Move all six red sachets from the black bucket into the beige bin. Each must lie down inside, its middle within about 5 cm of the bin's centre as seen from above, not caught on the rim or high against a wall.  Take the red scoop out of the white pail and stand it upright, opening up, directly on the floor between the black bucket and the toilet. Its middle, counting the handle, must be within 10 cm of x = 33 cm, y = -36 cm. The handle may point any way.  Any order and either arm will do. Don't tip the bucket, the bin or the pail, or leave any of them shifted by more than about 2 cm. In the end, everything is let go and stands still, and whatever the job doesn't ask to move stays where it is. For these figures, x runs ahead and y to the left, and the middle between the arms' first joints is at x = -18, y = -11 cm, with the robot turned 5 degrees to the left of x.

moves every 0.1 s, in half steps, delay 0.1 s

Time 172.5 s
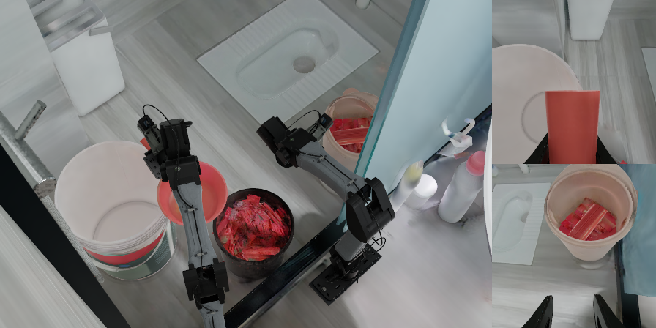C562 R552876459541570558569517430038 L443847440456572554577499564032

R478518456483476504500 L527514510504488499490
R475522452481474503500 L527518510506488501490
R470516445481470505500 L533538509502486500490
R480518457484476502500 L526520502502488500490
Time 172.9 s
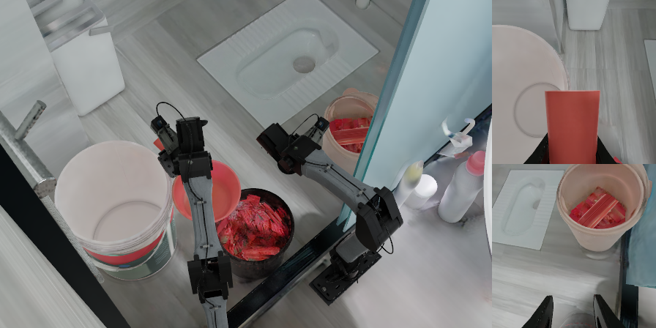C562 R547874454530574561576520438038 L450855444456574551575499566032

R478522456484476502500 L523522507504490501490
R475526452480474501500 L518534515504488503490
R468522445477470503500 L524556518500488502490
R478522458482478501500 L517542510500490502490
